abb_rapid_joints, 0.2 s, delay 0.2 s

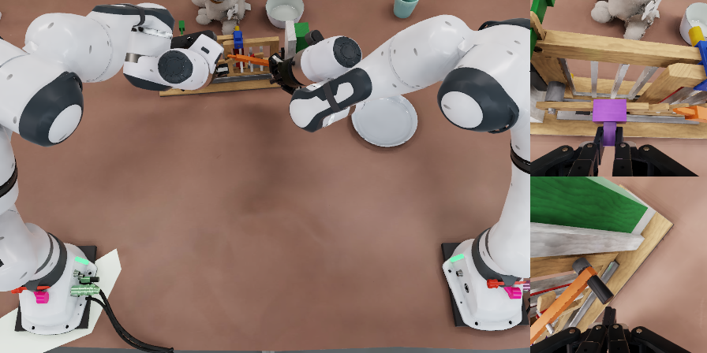R joints 38 30 8 -121 17 188 72, 508 -22 102, 40 41 -82, -58 -58 -57, 0. L joints -58 23 24 -126 67 175 -110, 524 154 106, 55 -10 -83, 9 -98 18, 14. Camera -298 -1 1232, 41 1 -91, -1 -100 -1
T_ROB_R: MoveAbsJ [38.2,30.5,8.2,-121.4,16.9,187.6,72.4], vmax, fine, tool0;
T_ROB_R: g_MoveTo 0.0;
T_ROB_L: MoveAbsJ [-57.7,22.8,24.3,-126.5,67.0,175.1,-110.4], vmax, fine, tool0;
T_ROB_L: g_MoveTo 14.4;

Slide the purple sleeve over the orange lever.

T_ROB_R: MoveAbsJ [42.8,30.1,3.5,-117.1,17.2,182.9,74.0], vmax, fine, tool0;
T_ROB_L: g_MoveTo 0.0;
